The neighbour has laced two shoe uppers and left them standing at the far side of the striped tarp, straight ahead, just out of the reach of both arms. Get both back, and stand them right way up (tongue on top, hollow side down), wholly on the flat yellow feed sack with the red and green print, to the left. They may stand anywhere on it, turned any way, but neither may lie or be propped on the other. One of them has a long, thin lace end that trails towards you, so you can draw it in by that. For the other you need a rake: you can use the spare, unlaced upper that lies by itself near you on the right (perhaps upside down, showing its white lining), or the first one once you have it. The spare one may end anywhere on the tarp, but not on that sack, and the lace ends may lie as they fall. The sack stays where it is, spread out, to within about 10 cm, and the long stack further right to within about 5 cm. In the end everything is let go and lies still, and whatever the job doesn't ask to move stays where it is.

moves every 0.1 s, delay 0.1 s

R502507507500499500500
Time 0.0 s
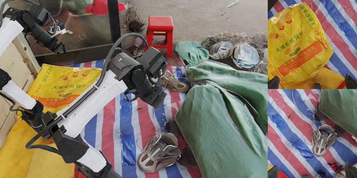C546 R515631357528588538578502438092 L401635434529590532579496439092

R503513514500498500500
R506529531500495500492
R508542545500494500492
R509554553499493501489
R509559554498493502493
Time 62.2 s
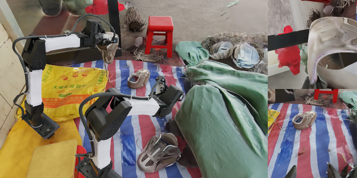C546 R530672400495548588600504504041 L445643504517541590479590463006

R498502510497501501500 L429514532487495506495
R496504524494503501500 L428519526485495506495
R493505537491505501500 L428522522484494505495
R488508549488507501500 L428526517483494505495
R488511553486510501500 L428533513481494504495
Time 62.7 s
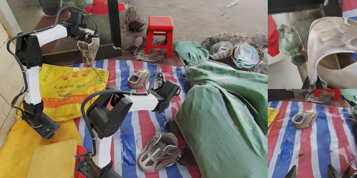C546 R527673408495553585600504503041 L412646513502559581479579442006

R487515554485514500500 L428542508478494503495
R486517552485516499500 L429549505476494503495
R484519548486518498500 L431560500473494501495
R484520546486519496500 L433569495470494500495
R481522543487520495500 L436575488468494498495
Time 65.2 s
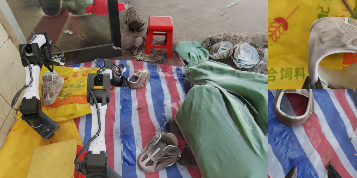C546 R487711454555574539581464454041 L344709487499596473510473404006

hold
hold
hold
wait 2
R501496498502502502500 L501501501
R502492494504504503500 L500504501
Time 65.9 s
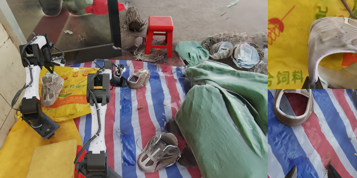C546 R487711454556573539580464453041 L344711487499596472509472404006

R505483485510510508500 L500511500
R508473475514515511500 L500518500
R512456466521522516500 L500525497
R515441466528526519500 L501528494
R522440460526518517500 L501528493497499499495
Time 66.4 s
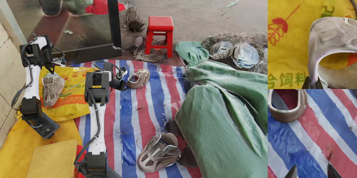C546 R487708446555574539575477438041 L343714488499597474509475404006

R526447454520507512500 L501528492497499499495
R527460447511495507500 L502524491496500499495
R526468444506486503500 L502521491496500499495
R525471444503480500500 L502518493497500500514
R522472445501477498500 L502518492496500500514
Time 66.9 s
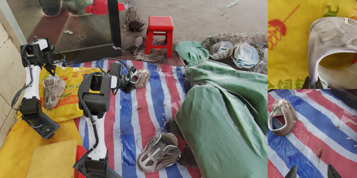C546 R498689428550568554571503430041 L343719488499597475509475404007

R519472447502475497500 L502516491496500499526
R517472448502473497500 L501514492496499500517
R515474449502473496500 L501508493497500500507
R512475452503472496500 L501504494
R505480459503474497500 L501492495
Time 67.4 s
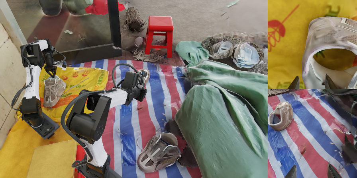C546 R513677407540563566584504446041 L343720488499597474509474404035

R500486465502476498500 L501481497
R493492475502479499500 L502464502502499501500
R490496482501483499500 L503452510508498501500
R487500488501487500500 L523446522517492502500
R487501491501491500500 L542436537527487504500
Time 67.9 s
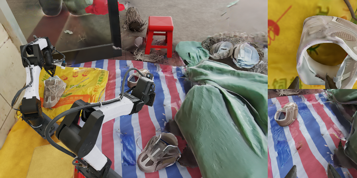C546 R518670397528560575593502463041 L344715486500596471510471405035

R489502492500494501500 L566439542530483501500
R491502492500495501500 L580452536527480497500
R492502492500496501500 L583472526521478492500
R493501492501496501500 L581483519518476489500
R494501493 L580484514516476486500
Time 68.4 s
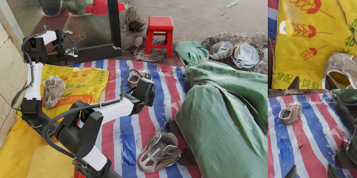C546 R516670396525560576594503467041 L371702502501600508525508403035

R495502496 L581480511515476483500
R497502498 L583476507514477481500
R499502499 L584476503512478479500
L584478496510480477500
L583479493508481476500
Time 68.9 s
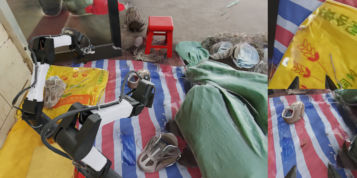C546 R515671395522560577595503470041 L406705507516594530548519414035

L582480486505482475500
L582480484504483474500
L581480478502485474505
L580481474500486473505
L577484470498487473500
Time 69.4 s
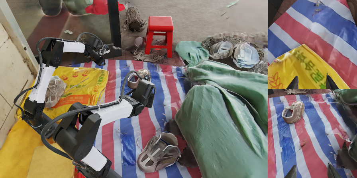C546 R515671395522560577595504470041 L443707502537583541564509424038

L576487466496488474500
L572493461493490475500
L571500458492491476500
L562513458490492479500
L555525458488493483500
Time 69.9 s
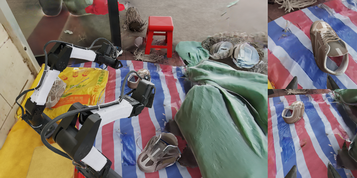C546 R515671395522560577595504470041 L478703489559567545569487429039

L539537464488494489500
L529539470490494493500
L516530482493495496500
L509522489495495498500
L503512496498495498500
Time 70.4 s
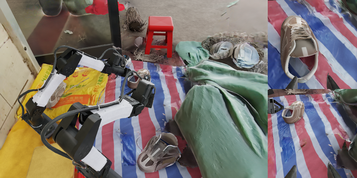C546 R515671395522560577595504470041 L494713476567562540568470433039

L502506499500496499500
L501503499500497500500
L500504498
L500504498
L500504498
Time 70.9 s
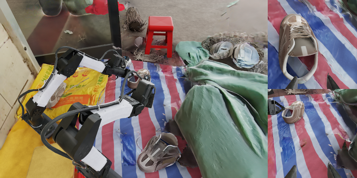C546 R515671395522560577595504470041 L495714476567562540568469434039

L500504497
L500504498
L499504499
L498504500
L498503500
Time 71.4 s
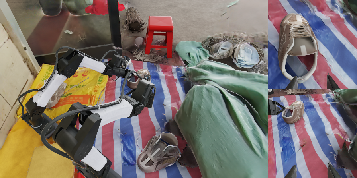C546 R515671395522560577595504470041 L495715475566562542570469435039

L499502500
hold
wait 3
L500500500498497497500
L500501501496494494500
L501503502491485488500
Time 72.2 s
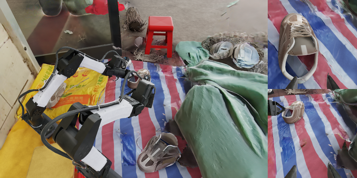C546 R515671395522560577595504470041 L495715476567561542570467436039

L501505503486478483500
L501508502482473479500
L501509501479470476500
L500509502478468475500
L500508504478467474500
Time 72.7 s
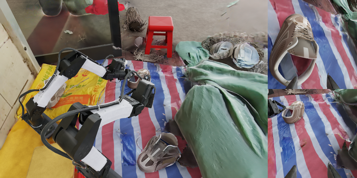C546 R515671395522560577595504470041 L499715477568552552573442464039

L500507505478466473500
L500506506478466473500
L500504507479465472500
L503499509480465471500
L507492513484468472500
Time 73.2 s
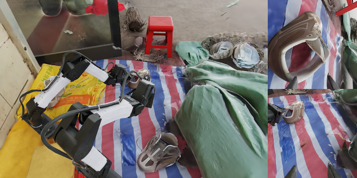C546 R515671395522560577595504470041 L501720478558549565556418512039

L509489514487471474500
L508493515491480483500
L508496515495488489500
L509496515499493494500
L509496515500496496500
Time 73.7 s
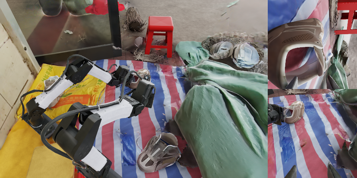C546 R515671395522560577595504470041 L504720483550547573530412536039

L509495516501498498500
L508496517
L508498517
L508499517
L507501518501499499495
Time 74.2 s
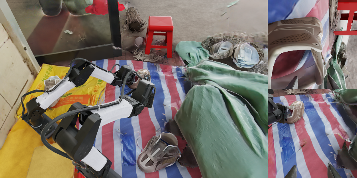C546 R515671395522560577595504470041 L508721486550545574528411536039

L505503518500499500495
L502502517500499500495
L500500515
L499498512500499500467
L499496510500500500468
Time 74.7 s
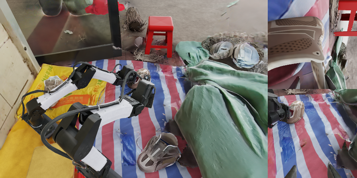C546 R515671395522560577595504470041 L511722490550544575527410536021

L497502506499500501491
L496505504499501502494
L496505504499501502495
L496505504499501502495
L496505504
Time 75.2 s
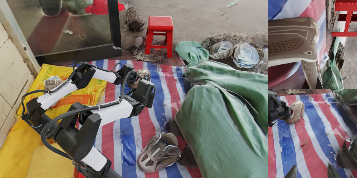C546 R515671395522560577595504470041 L511721491550543575525410535006

L497504503
L497504503
L497504502
L497505501
L497505500
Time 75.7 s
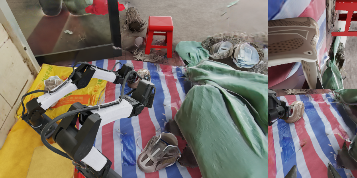C546 R515671395522560577595504470041 L511721492551544574526410535006

L497504500
L497504500
L497504500
L498504500
L498504500
L498504500
L498503500
L498503500
L498503500
L498503500
L498503500
L498503500
L498503500
L498503500
L498503500
L498503500
L498503500
L498503500
L498503500
L498496500
L497489499
L486470497
L476452494
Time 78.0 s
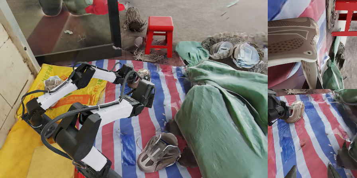C546 R515671395522560577595504470041 L510721491550544574526410535006

L460435490
L452421489502500497495
L448417488503501494495
L450413488505501491495
L454415487507502487495
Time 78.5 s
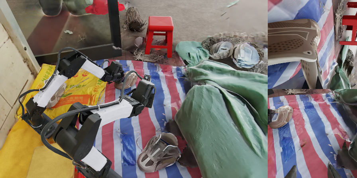C546 R515671395522560577595504470041 L484717485540556573536417544006

L457418487508502485495
L459423487508503484495
L458428487508503484495
L457432487509503485495
L457436488509503485495
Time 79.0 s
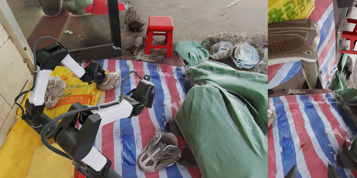C546 R515671395522560577595504470041 L452710476536558573533419548006

L457438488509504485495
L457440489510504485495
L464445491511505486495
L471451493511506487495
L480461495511507488495
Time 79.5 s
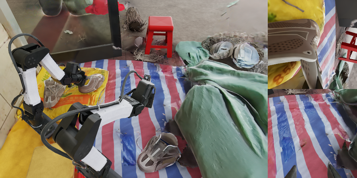C546 R515671395522560577595504470041 L423707468533558574528419551006

L486468498512508489495
L491476499511508490495
L494482500511508491495
L504486503510508492495
L512489505508508493495
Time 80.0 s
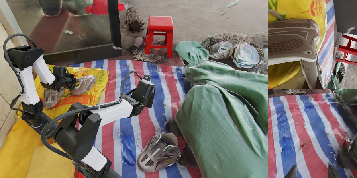C546 R515671395522560577595504470041 L409708464535554577524416549005

L516489506507508493495
L516492505506507494495
L516491504505507495495
L515491502505507495496
L515490502504506496496
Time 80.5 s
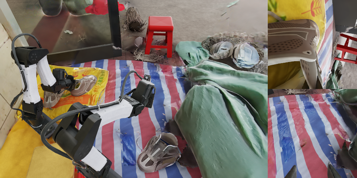C546 R515671395522560577595504470041 L408711465537550578522413545005

L515490501503507496496
L515489501503506496496
L516489500503507496496
L516489500503507496496
L515489500502506496496
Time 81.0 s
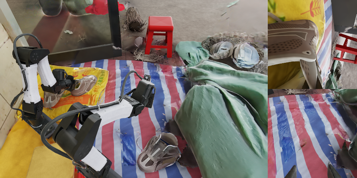C546 R515671395522560577595504470041 L408711465537549579522413544005

L515489500502506496496
L515488500503507496496
L516487501503506496496
L516489500502507496496
L515488501503506496496
L515487501503506496496
L516488500503507496496
L515486500503506496496
L515484500502506496496
L518481497502507496496
L522476495502507496496
L525481492501507496496
L529485490502507495496
L527490491502507494496
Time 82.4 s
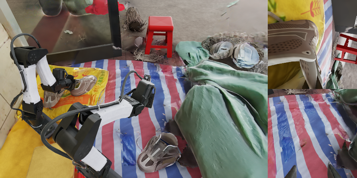C546 R515671395522560577595504470041 L409710465536550578523414545005

L526495491501508494496
L525497492501509493496
L524497492500509494496
L524495492500509494496
L525493493500509494496
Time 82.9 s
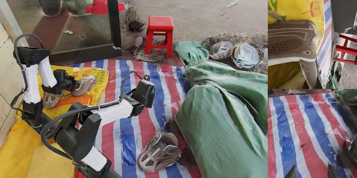C546 R515671395522560577595504470041 L409711464535549580522413544005

L525494493500509494496
L525493493500509494496
L525494493499509494496
L525493493499509494496
L525493493500509494496
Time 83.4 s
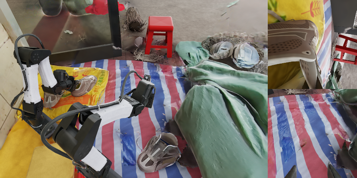C546 R515671395522560577595504470041 L409711464535549580522413543005

L525493493500509494496
L525489493499509494496
L525484493499509494496
L525473494500509494496
L525463493500509494496
L524461494502509494496
L525461498504509493496
L524466501506509492496
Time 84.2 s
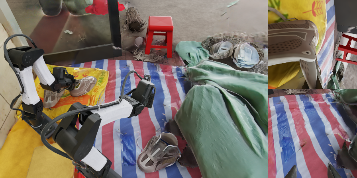C546 R515671395522560577595504470041 L409708462535554576524416549005

L525467503507509492496
L525469503507509492496
L525469504508508492496
L525468504508508492496
L525470503507508492496
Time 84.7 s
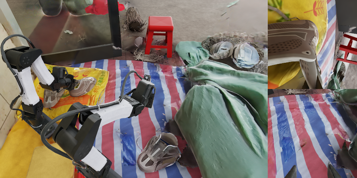C546 R515671395522560577595504470041 L409707462535556576524417550005

L522471504507508492496
L516475506507505493496
L508479508506502495496
L504485508505500497496
L502489508504499498496
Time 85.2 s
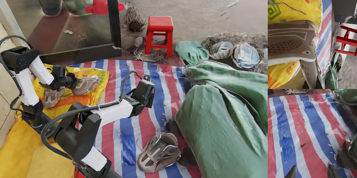C546 R515671395522560577595504470041 L415702460544551574524414546005

L500493507503498498496
L500495506
L499496505
L499499503
hold
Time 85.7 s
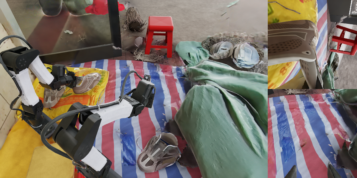C546 R515671395522560577595504470041 L415700461545548575521412543005

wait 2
L498502500
L498504501
L498507501500497501496
L496512500498496501496
L495518498497496502496
L495520497496496502496
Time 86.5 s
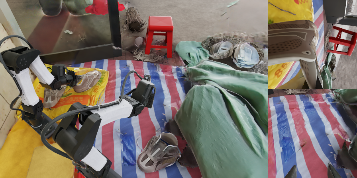C546 R515671395522560577595504470041 L415699463544545578519411541005

L495521496496496502496
L495522496496496502496
L495520495496496502496
L495521494496497502496
L495520494496497502496
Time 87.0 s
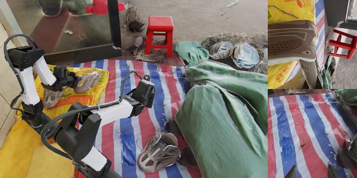C546 R515671395522560577595504470041 L415702464541544580517410541005

L495522493495497502496
L495522492495497502496
L495522493496498502496
L495523492495499503496
L495524491495499503496
